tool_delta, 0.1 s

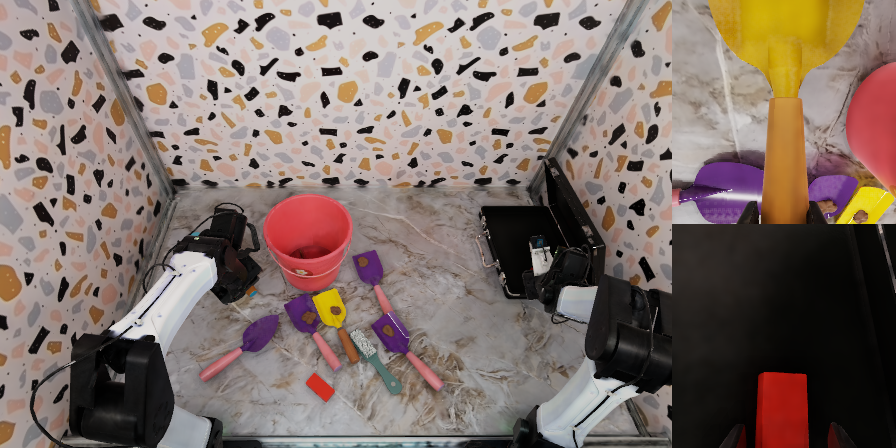R 529 835 536, 31 67 68, 92 -38 -5, 43. L -204 740 452, 4 94 33, 69 -27 67, 21. Camera 876, 0 76 65, 100 0 0

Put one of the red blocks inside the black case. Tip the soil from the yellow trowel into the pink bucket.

R481490485506488499501 L525475516503517506479
